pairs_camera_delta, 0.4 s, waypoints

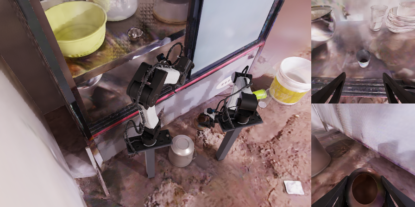R 309 104 1562, -91 2 41, 21 -83 52, 69. L 17 -148 1176, -48 -24 85, 83 -44 34, 80. Camera 1423, 0 -59 -81

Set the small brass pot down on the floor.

R: position x=-5 y=+18 z=-6 rotation rx=-3.6 ry=-1.3 rz=+0.4 grip=-41 | L: position x=+0 y=+0 z=+0 grip=-1
